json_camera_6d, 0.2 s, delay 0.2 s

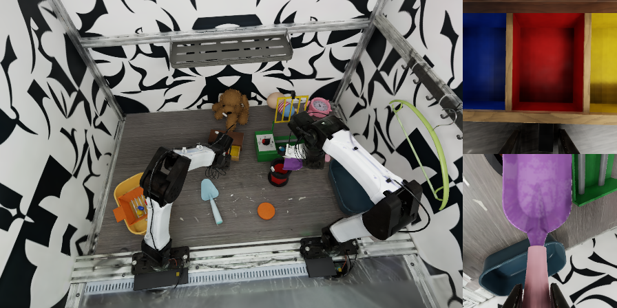R 291 20 847, 29 28 91, 17 -96 24, 23. L -48 42 1085, 7 15 99, 99 11 -8, 30. Camera 940, -2 -56 -83
{"right": {"position": [0.291, 0.020, 0.847], "rotation": [-0.940, -0.087, 0.330, 0.172, -0.956, 0.238], "gripper": 0.023}, "left": {"position": [-0.048, 0.042, 1.085], "rotation": [0.124, -0.982, 0.143, 0.990, 0.112, -0.084], "gripper": 0.030}}

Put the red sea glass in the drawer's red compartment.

{"right": {"position": [0.291, 0.020, 0.847], "rotation": [-0.940, -0.086, 0.330, 0.171, -0.956, 0.238], "gripper": 0.000}, "left": {"position": [-0.059, 0.024, 1.032], "rotation": [0.157, -0.980, 0.124, 0.984, 0.144, -0.109], "gripper": 0.030}}
